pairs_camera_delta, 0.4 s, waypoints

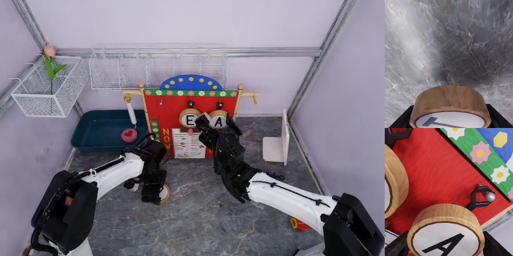R 91 -23 700, 0 -74 68, 78 -43 -47, 77. L -130 256 795, 16 67 72, 11 -74 66, 78. Camera 817, 2 -67 -75

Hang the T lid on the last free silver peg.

R: position x=-1 y=-2 z=+4 rotation rx=+0.5 ry=-0.3 rz=+0.3 grip=-13 | L: position x=+0 y=+0 z=+0 grip=-13
